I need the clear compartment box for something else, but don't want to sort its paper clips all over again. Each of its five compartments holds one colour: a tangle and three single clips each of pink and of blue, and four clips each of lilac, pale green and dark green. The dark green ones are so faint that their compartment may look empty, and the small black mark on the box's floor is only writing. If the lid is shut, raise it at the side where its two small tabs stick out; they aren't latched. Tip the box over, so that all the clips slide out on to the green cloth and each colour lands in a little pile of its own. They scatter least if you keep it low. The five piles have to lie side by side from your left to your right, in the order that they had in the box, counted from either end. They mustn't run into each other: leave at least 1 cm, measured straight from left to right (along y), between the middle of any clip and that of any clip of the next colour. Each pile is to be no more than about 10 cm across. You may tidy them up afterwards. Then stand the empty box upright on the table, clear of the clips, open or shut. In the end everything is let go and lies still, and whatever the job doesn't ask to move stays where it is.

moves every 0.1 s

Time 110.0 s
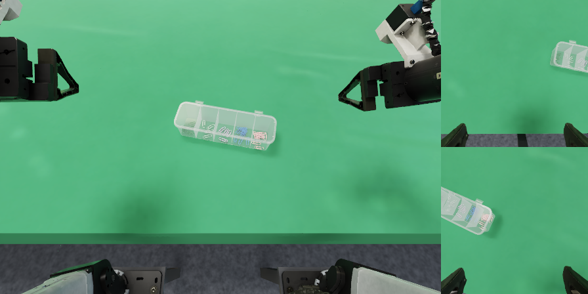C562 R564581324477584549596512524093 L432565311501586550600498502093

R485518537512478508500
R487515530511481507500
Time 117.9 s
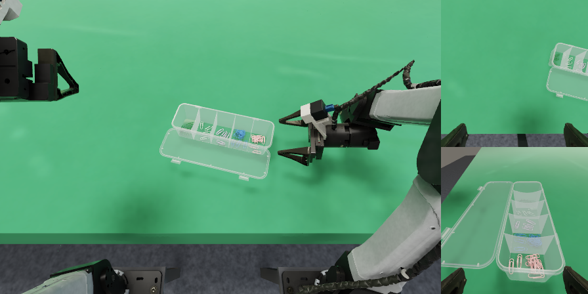C562 R536621323406528517518503598093 L432565311501586550600498502093

R523525517503514506500
R515517513503510504500
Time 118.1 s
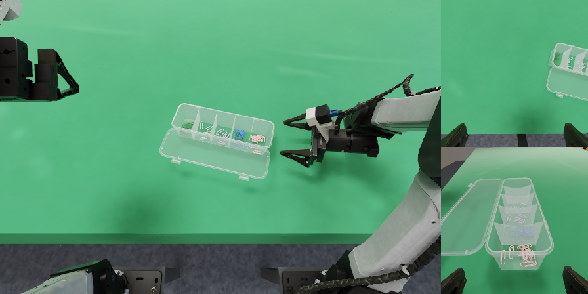C562 R539625325406526523525503597093 L432565311501586550600498502093

R507516513503507504500
R501515512503505503500
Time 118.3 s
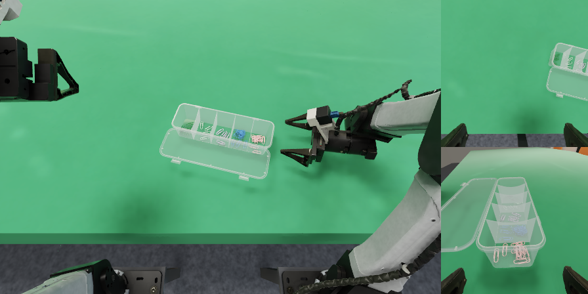C562 R540626327406524526527502596093 L432565311501586550600498502093

R499518510501504503500
R499516509501504503500
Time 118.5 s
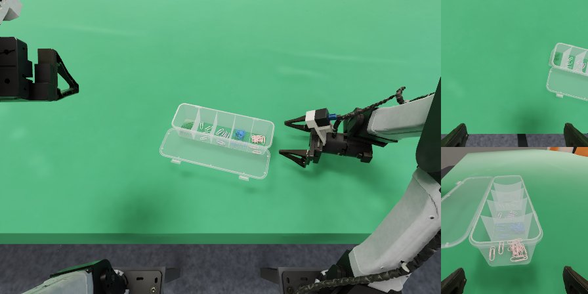C562 R540629328407522528530503595093 L432565311501586550600498502093

R498513509502503502500
R497511507502502502500
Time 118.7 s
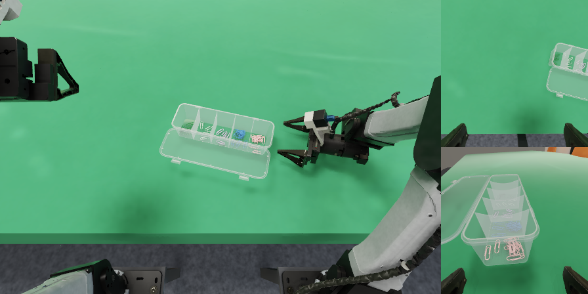C562 R539631329407521530531503595093 L432565311501586550600498502093

R497510506
R497510506501502502500
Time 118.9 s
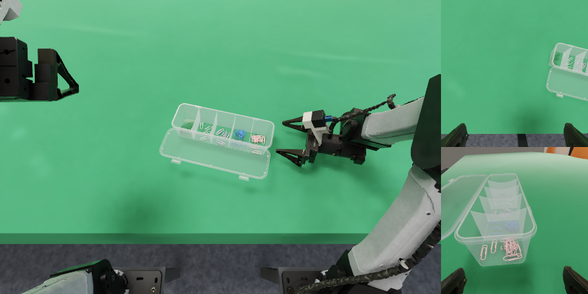C562 R539632330407520530531502595093 L432565311501586550600498502093

R497510504
R497508503
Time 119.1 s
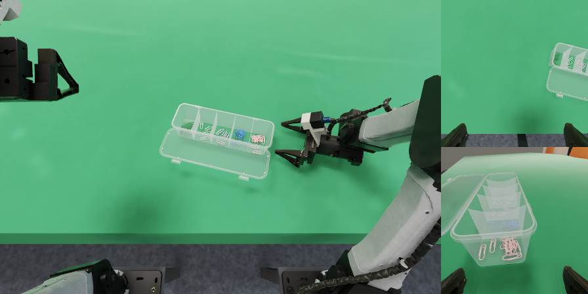C562 R539634331407520531532503595093 L432565311501586550600498502093

R499505503
R499502502
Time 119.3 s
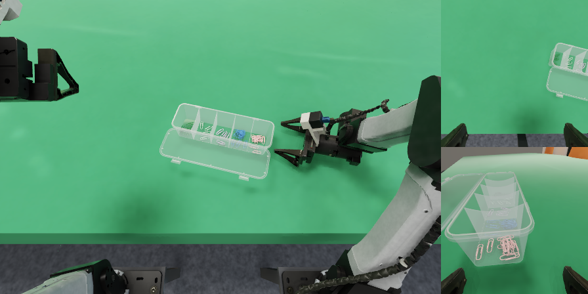C562 R539634331407519531532503595093 L432565311501586550600498502093

R499502500
R499502499
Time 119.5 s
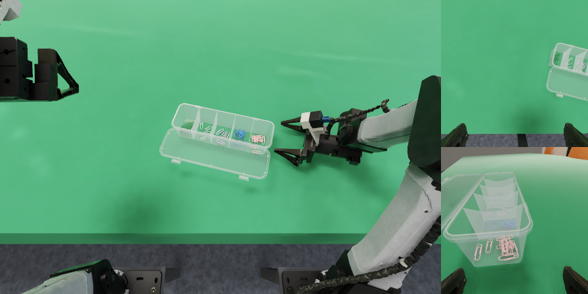C562 R539634332407519532533502595093 L432565311501586550600498502093

R498502499
R499502499
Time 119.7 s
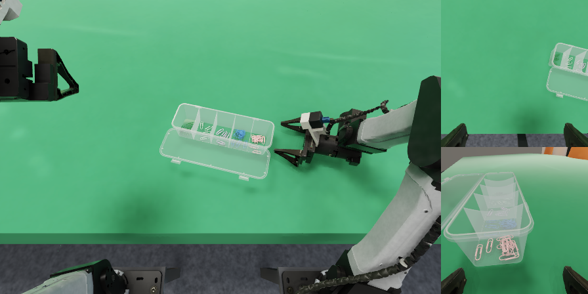C562 R538634331407519532533503594093 L432565311501586550600498502093

R499502499
hold
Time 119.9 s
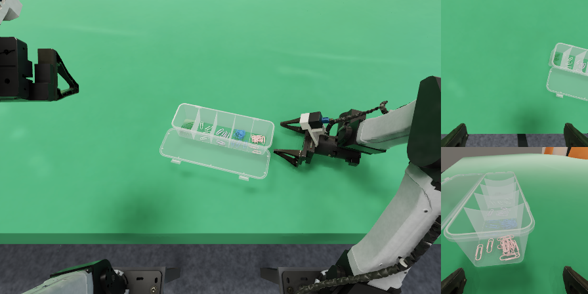C562 R538635331407519532533503594093 L432565311501586550600498502093

hold
hold
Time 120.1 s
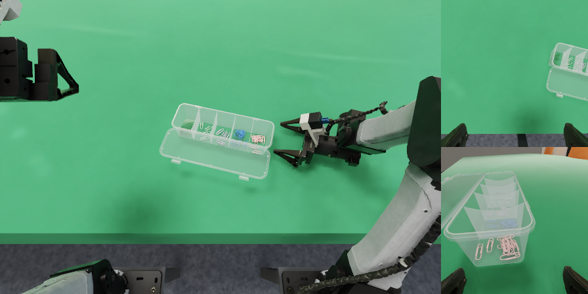C562 R538635331407519532533503594093 L432565311501586550600498502093

hold
R499500496500502500500
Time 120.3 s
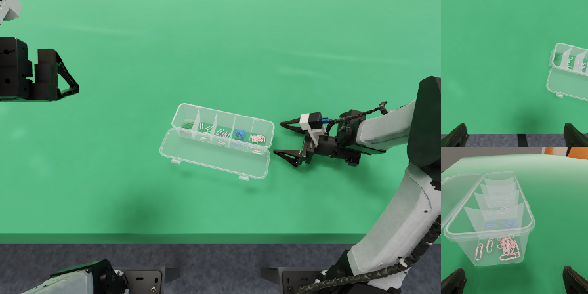C562 R538635331407519532533503594093 L432565311501586550600498502093

R498501493
R496500491501504500500
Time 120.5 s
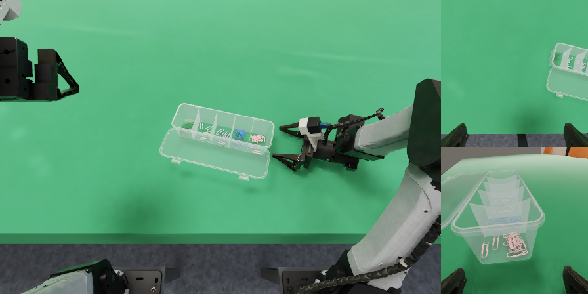C562 R537636329407518532534504594093 L432565311501586550600498502093

R495496495502505499500
R491496497501503498500
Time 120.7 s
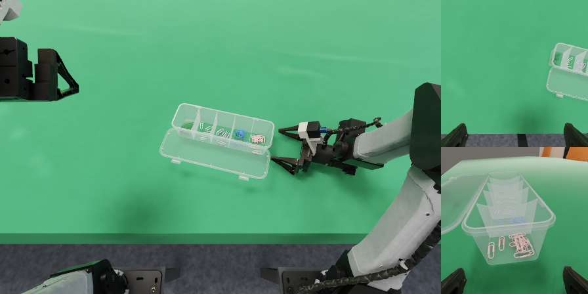C562 R536636326407517534535503594093 L432565311501586550600498502093

R489497505500501498500
R489498512500499497500
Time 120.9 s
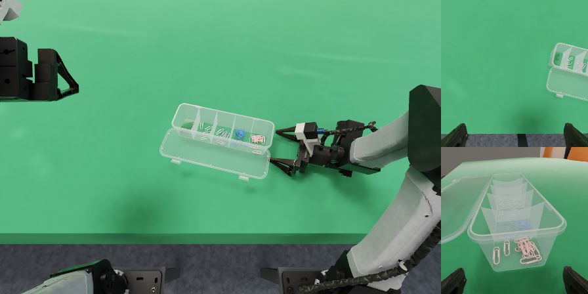C562 R533636326407516532534505594093 L432565311501586550600498502093

R488499513500498497500
R488500514501497496500
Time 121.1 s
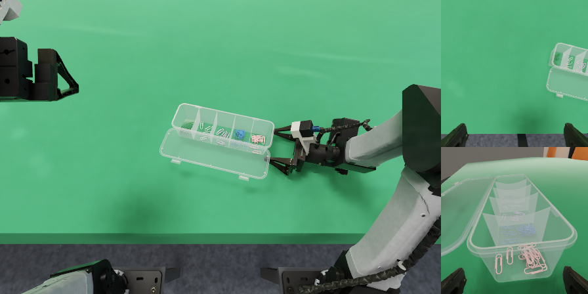C562 R531635326406516530531506595093 L432565311501586550600498502093

R487501515502497496500
R484501514502496496500
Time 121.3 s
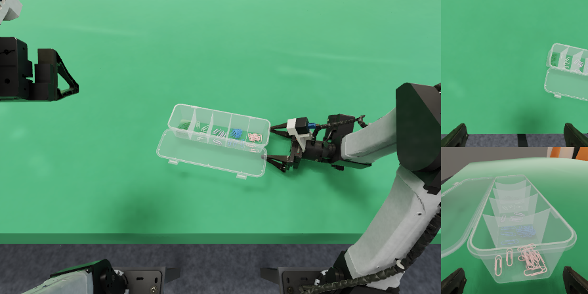C562 R528635327405516527528505596093 L432565311501586550600498502093

R482502512502495496500
R488502511502497496500
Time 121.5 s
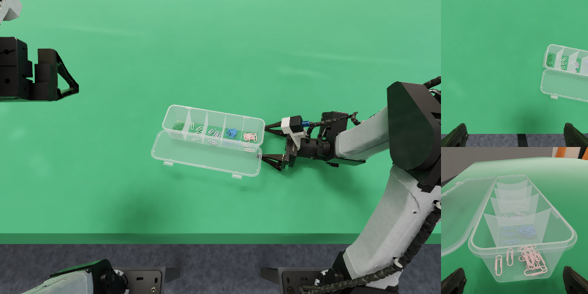C562 R525635328404516523524505597093 L432565311501586550600498502093

R495502509502500496500
R501502507501502496477
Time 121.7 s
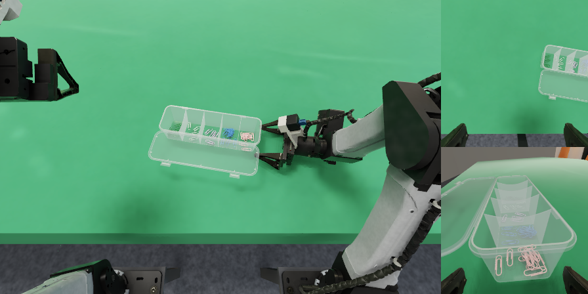C562 R524635329404516522523504597088 L432565311501586550600498502093

R503503507501502496477
R503503506501502496487
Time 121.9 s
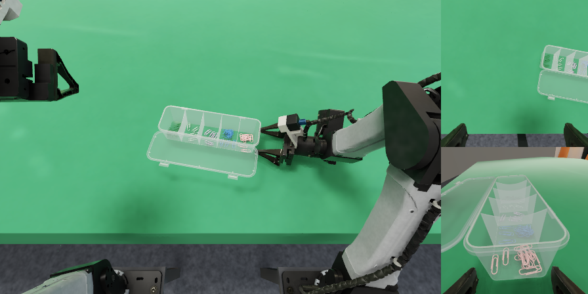C562 R524635329404516522523505597071 L432565311501586550600498502093

R503503506501502496500
R502502506502502496500
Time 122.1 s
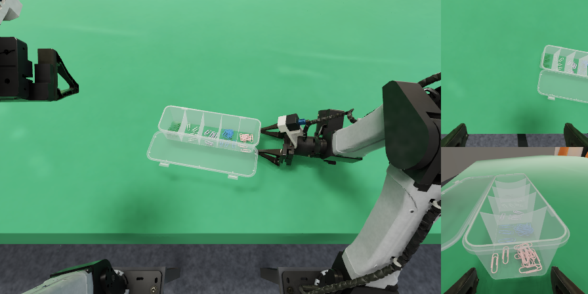C562 R524635329404517523524505597070 L432565311501586550600498502093

R502501506502502497500
R503488504501501494500
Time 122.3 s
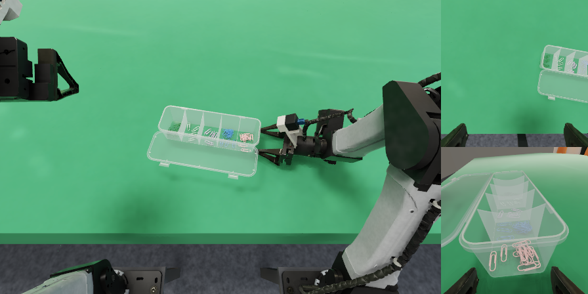C562 R524636329405519523525505597070 L432565311501586550600498502093

R504474502500501491500
R505457500498500486500
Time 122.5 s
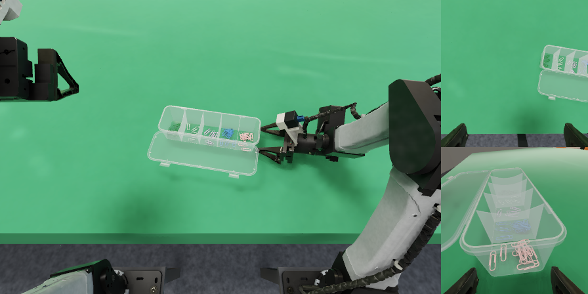C562 R525633330406524524526504597070 L432565311501586550600498502093

R505444498498500483500
R504447495494499480500
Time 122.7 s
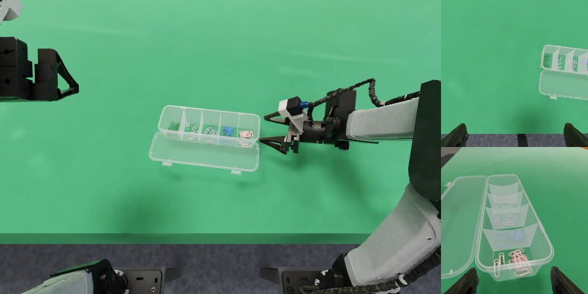C562 R526623333409532526526498596070 L432565311501586550600498502093

R501456489490499479500
R499466485486500478500
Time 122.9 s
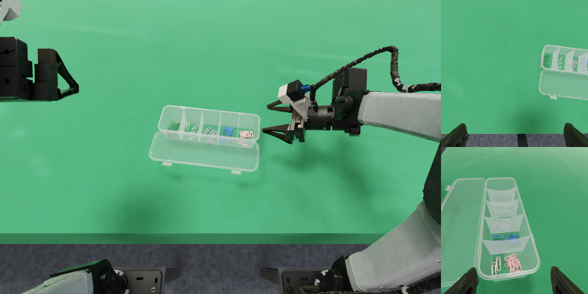C562 R526614334413542525526496597070 L432565311501586550600498502093

R499469483485500477500
R501480484488501483500
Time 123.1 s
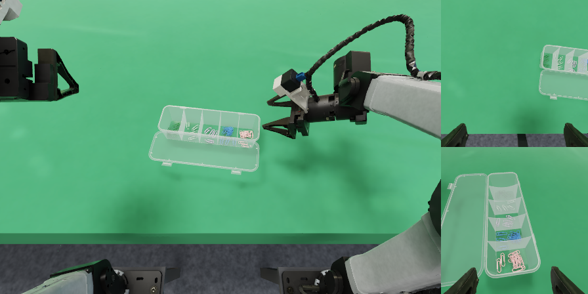C562 R525609333418552522525498597070 L432565311501586550600498502093

R502490486491501490500
R503500486493501496500
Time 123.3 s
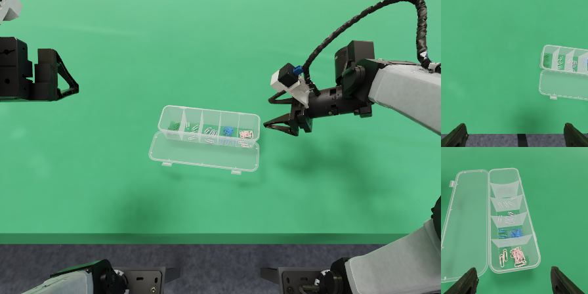C562 R526608332421557521526500597070 L432565311501586550600498502093

R502502489495500498500
R500498493
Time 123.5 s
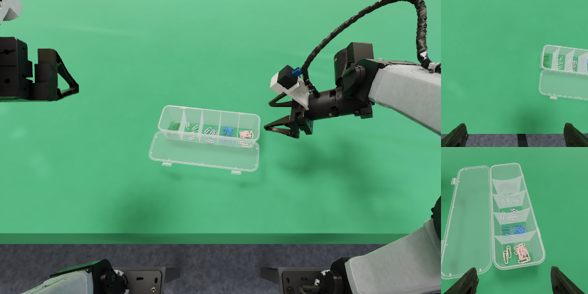C562 R526609331422559519526503597070 L432565311501586550600498502093

R500497495
R500496497
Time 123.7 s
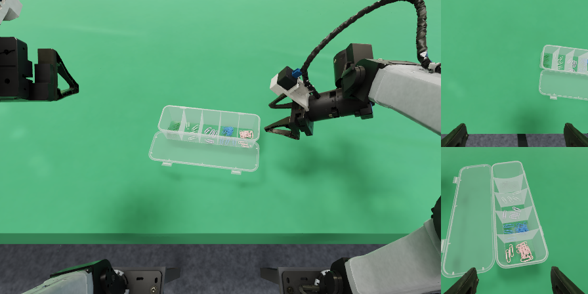C562 R526609330422559518526504597070 L432565311501586550600498502093

R500495498
R500495499
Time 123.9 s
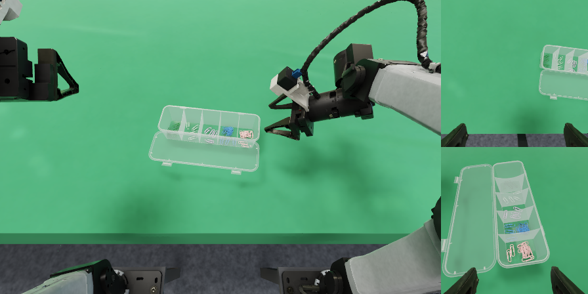C562 R526609330422559518525504597070 L432565311501586550600498502093

R500496500
R500497501
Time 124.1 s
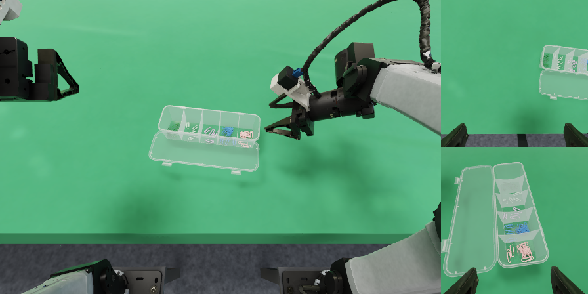C562 R526608330422559519525503597070 L432565311501586550600498502093

hold
hold
hold
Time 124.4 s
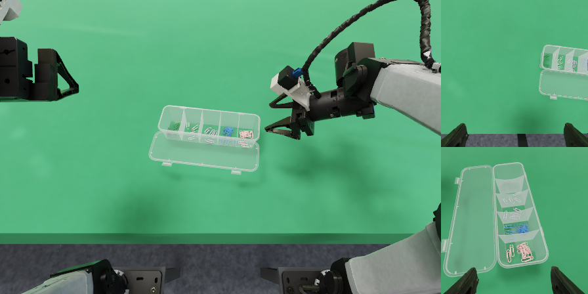C562 R526608330422559519525503597070 L432565311501586550600498502093

R504509503501501506523
R508518505503501511523
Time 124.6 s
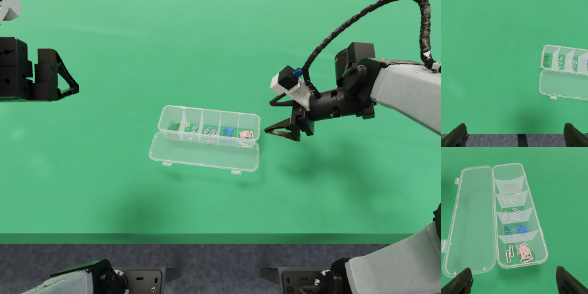C562 R526609330421558520525502597086 L432565311501586550600498502093

R510531507504500517513
R511542509504499522500
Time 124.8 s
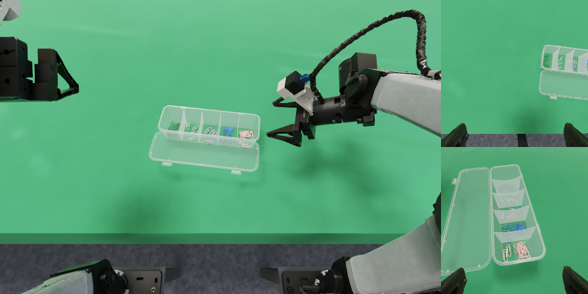C562 R529613331417552521527503596093 L432565311501586550600498502093

R506536508505498519500
R501532507507498519500
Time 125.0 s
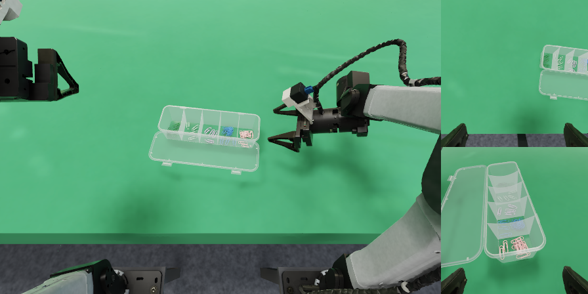C562 R531621332413544522527506596093 L432565311501586550600498502093

R498524506508498518500
R498525506508499517500
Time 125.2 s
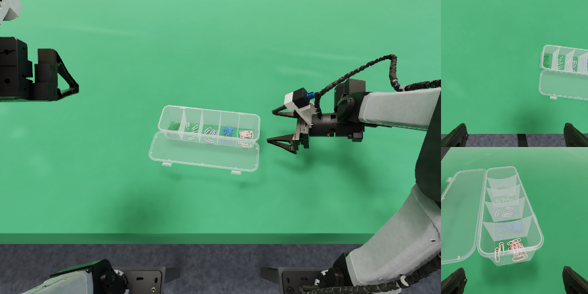C562 R530624333410537523526504597093 L432565311501586550600498502093

R497522503505499514500
R497518502504499511500
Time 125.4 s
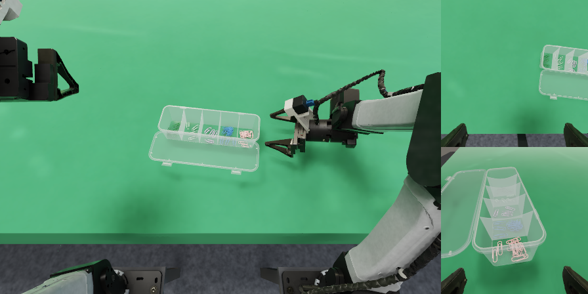C562 R530628333408531523525503597093 L432565311501586550600498502093

R496514502503499510500
R495515500501500509500
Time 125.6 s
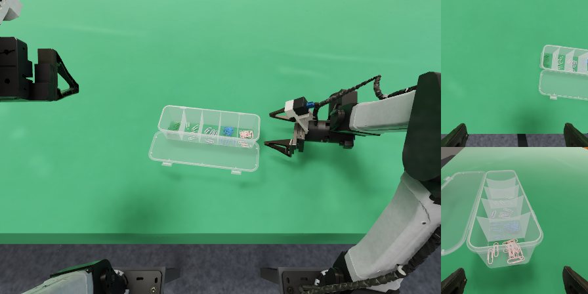C562 R530629334407528524525500597093 L432565311501586550600498502093

R495516498499500508500
R495515498498500508500
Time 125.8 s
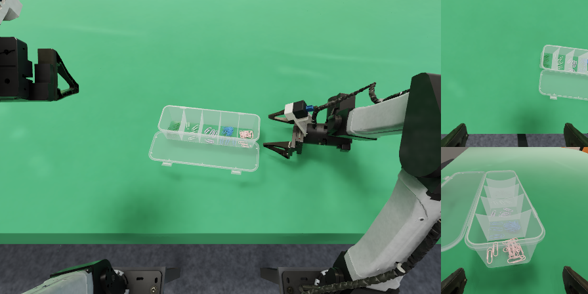C562 R530630334406525524525500597093 L432565311501586550600498502093

R496513499498500507500
R496514498498500507500
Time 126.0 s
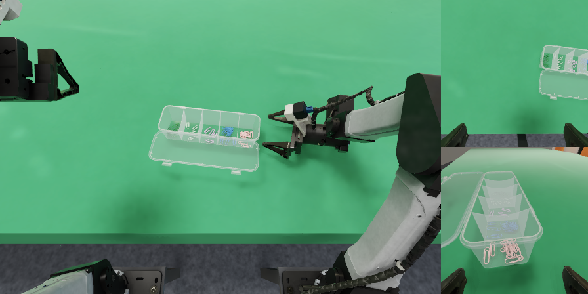C562 R530631335406523525526499597093 L432565311501586550600498502093

R495515496497499507500
R495513496497499506500
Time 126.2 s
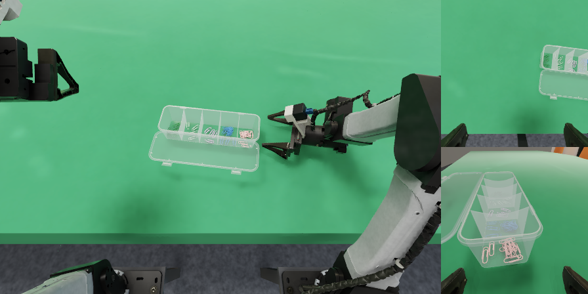C562 R530633335406522525526499597093 L432565311501586550600498502093

R496510495496499505500
R496507495496499504500
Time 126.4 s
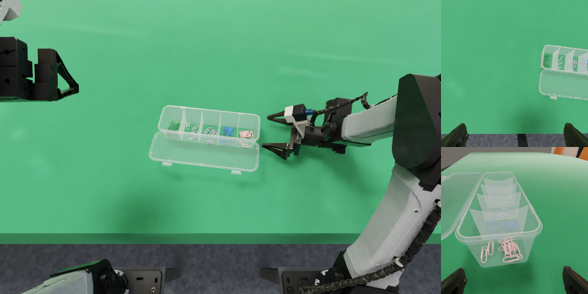C562 R529633335406521525526499597093 L432565311501586550600498502093

R496507494496499503500
R496508494496499503500
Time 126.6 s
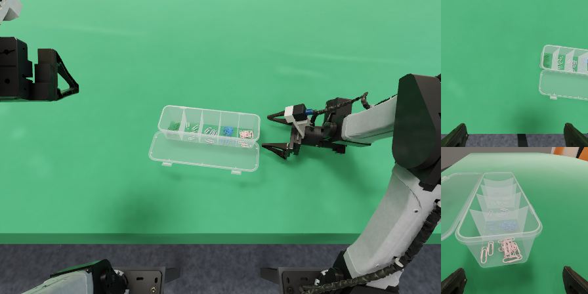C562 R529633335405520525526499597093 L432565311501586550600498502093

R496508494496499503500
R496507494496499503500
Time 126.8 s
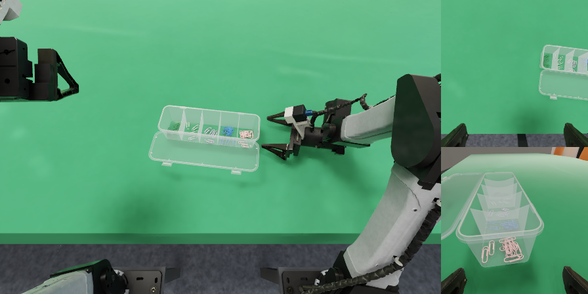C562 R529634335405520525526500597093 L432565311501586550600498502093

R497505496497499502500
R498502498
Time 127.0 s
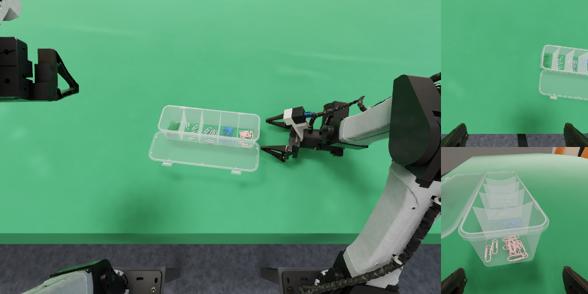C562 R529635334405519524525502597093 L432565311501586550600498502093

hold
hold
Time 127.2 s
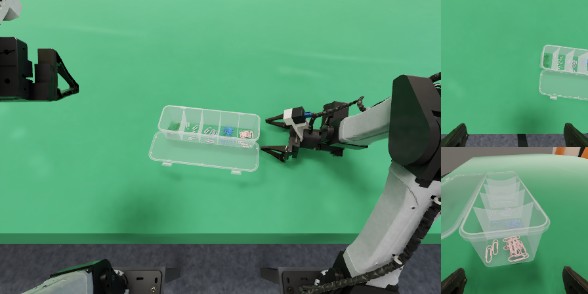C562 R529635334405519524525503597093 L432565311501586550600498502093

hold
R497501500
R494502500500498500500
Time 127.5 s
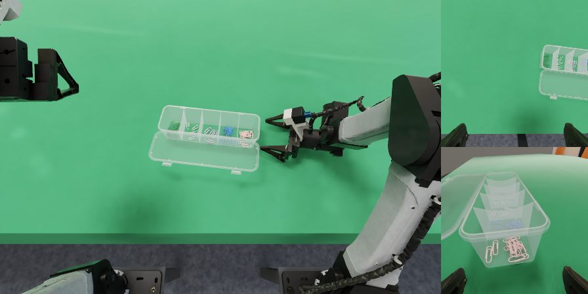C562 R528635334405519524525503597093 L432565311501586550600498502093

R490502500
R487503501500496500500
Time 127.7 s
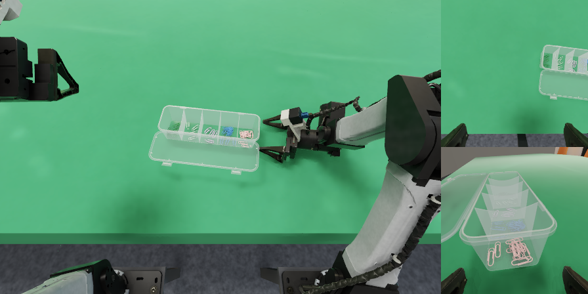C562 R526635333404519522523503597093 L432565311501586550600498502093

R487501503501496499500
R487501504501496499500
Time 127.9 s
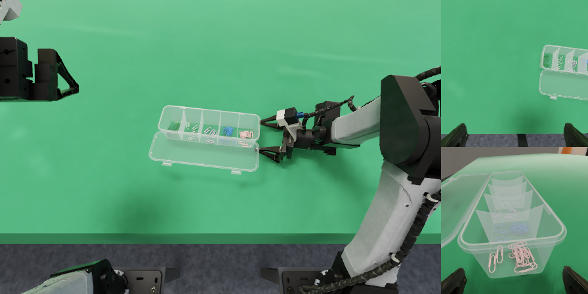C562 R524636333404519519520504598093 L432565311501586550600498502093

R486500505501496499500
R484499506501496499500
